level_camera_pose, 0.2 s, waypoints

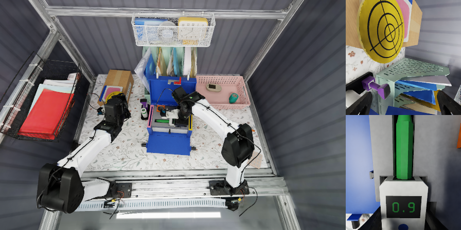R 38 739 340, -24 97 4, 7 -2 100, 50. L -259 670 425, -10 47 88, -6 -88 47, 92. Camera 850, 1 89 46, 100 -1 0
R510685335476597504507498600050 L435668356490547588494412547092

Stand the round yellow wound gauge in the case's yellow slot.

R510685335476597504507498600009 L423666354471557577480418553092
